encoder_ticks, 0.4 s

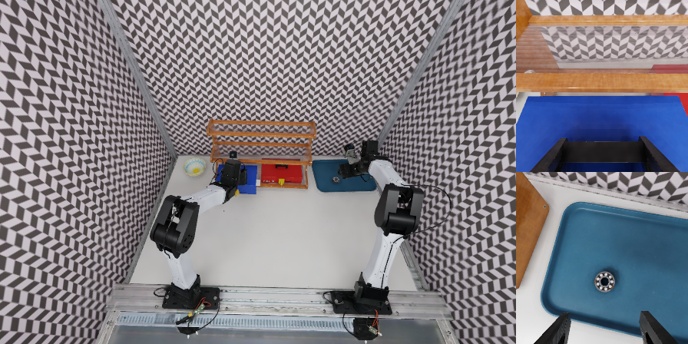R joints -9 121 100 -37 -14 -20, 533 -348 120, 54 16 -83, 26 -96 -1, 64. L joints -21 104 65 6 -17 -10, 496 175 150, 85 -1 -53, -1 -100 -1, 64. Camera -139 46 908, 64 3 -77, 3 -100 -1
1943,3421,3185,1628,1891,1817,64,1815,3227,2791,2111,1850,1936,64

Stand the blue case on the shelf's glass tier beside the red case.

1943,3421,3185,1628,1891,1817,64,1837,3310,2869,2120,1870,1951,52
